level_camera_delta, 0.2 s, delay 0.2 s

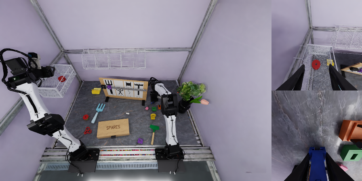R 164 866 574, -2 100 2, 0 2 -100, 38. L -591 449 558, -8 41 91, 100 0 9, 59. Camera 886, -1 77 63, 100 1 0

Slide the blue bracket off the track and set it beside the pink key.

R501500495498500499497 L500500500500500500499
